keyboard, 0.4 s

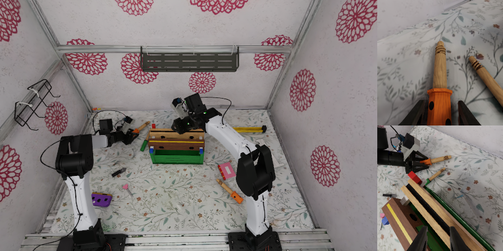R -63 671 554, -61 70 38, 70 25 67, 30. L -320 860 661, 51 57 64, 78 1 -63, 45. Camera 881, -1 77 64, 100 1 0

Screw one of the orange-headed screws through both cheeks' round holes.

-
